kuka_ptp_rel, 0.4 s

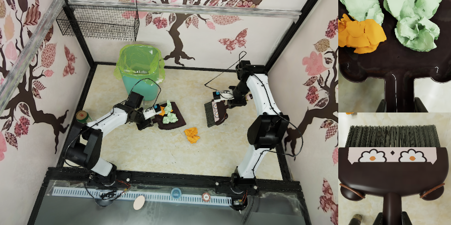R joints 3 109 108 -88 -6 -92, 354 -267 183, -1 11 -99, 100 9 0, 22. L joints -20 86 50 -29 22 39, 287 134 78, 23 -47 -85, -90 -44 0, 29. Camera -177 28 983, 51 1 -86, 5 -100 2

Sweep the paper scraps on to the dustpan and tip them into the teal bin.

R: PTP_REL {A1 -0.26, A2 0.29, A3 0.34, A4 -0.24, A5 -0.07, A6 -0.32}
R: GRIP(0.0)
L: PTP_REL {A1 1.23, A2 -1.56, A3 22.19, A4 -21.25, A5 -3.13, A6 -3.87}
L: GRIP(0.0)
